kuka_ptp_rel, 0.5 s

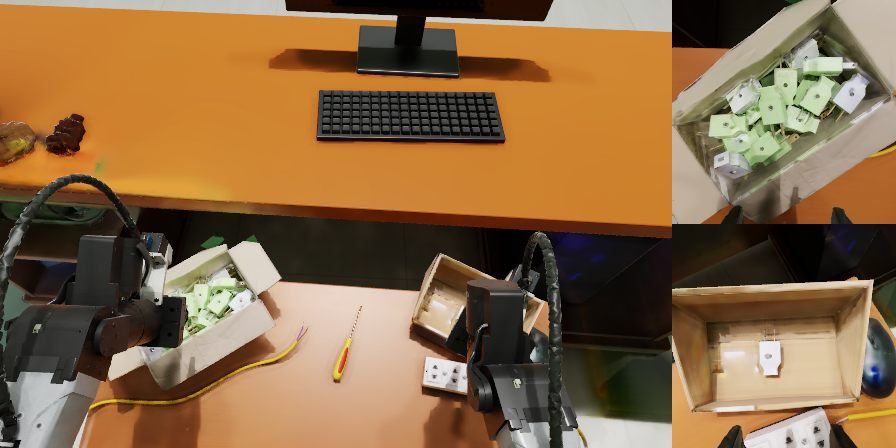R joints 4 99 82 -43 18 27, 432 -250 176, 50 -28 -82, -47 -89 1, 46. L joints 0 105 103 -68 0 0, 418 232 206, 34 1 -94, 0 -100 -1, 47. Camera 250 -20 850, 46 1 -89, 4 -100 1

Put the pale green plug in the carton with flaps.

R: GRIP(46.8)
L: PTP_REL {A1 0.02, A2 -0.34, A3 -0.62, A4 0.57, A5 0.09, A6 -0.01}
L: GRIP(47.4)
